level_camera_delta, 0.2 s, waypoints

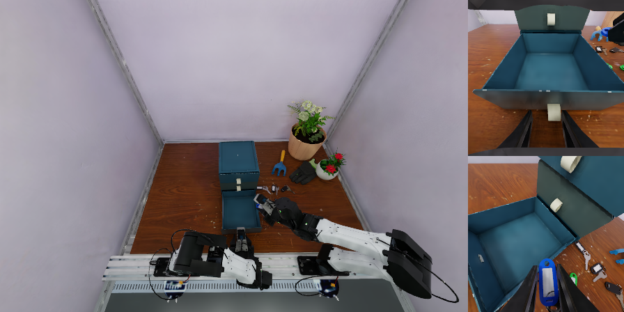R 116 755 335, -59 55 58, 58 -20 79, 25. L 22 834 227, -5 43 90, 100 0 6, 44. Camera 867, 0 76 65, 100 1 0

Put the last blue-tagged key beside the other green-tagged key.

R546528485488524516497 L500500500500500500501
